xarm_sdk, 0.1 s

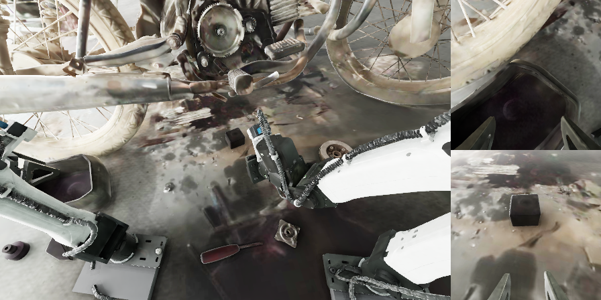R 271 -21 68, 72 41 -56, 50 -87 0, 35. L 148 522 139, 55 -31 -78, -35 -93 12, 69. Camera -76 0 550, 60 11 -79, 11 -99 -5
right.set_servo_cartesian([271.3, -20.7, 68.4, 179.8, -55.8, 29.9])
right.set_gripper_position(315)
left.set_servo_cartesian([147.6, 522.3, 138.7, 171.5, -38.3, -15.4])
left.set_gripper_position(627)

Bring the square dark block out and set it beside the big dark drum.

right.set_servo_cartesian([271.3, -20.3, 70.7, 179.6, -56.0, 30.2])
right.set_gripper_position(328)
left.set_servo_cartesian([147.7, 522.2, 138.8, 171.5, -38.2, -15.4])
left.set_gripper_position(634)
